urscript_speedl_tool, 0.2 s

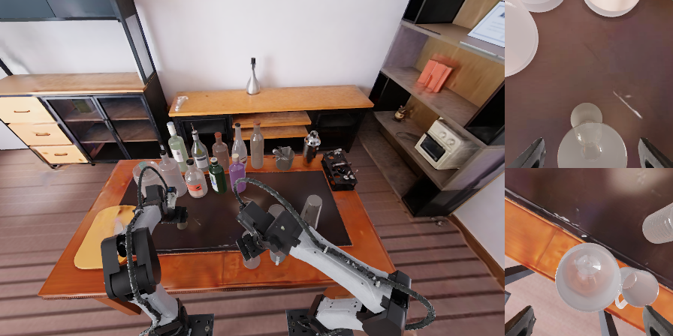R 7 650 302, -22 91 36, 85 0 53, 93. L -332 791 480, 6 88 47, 100 -7 0, 79. Camera 872, 0 72 70, 100 0 0

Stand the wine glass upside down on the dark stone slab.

speedl(in_tool([0.001, -0.006, 0.118, 0.00, -0.02, 0.00]), a=5) # right
rq_move(0) # right
speedl(in_tool([0.031, 0.005, -0.055, 0.00, 0.00, 0.00]), a=5) # left
rq_move(35) # left
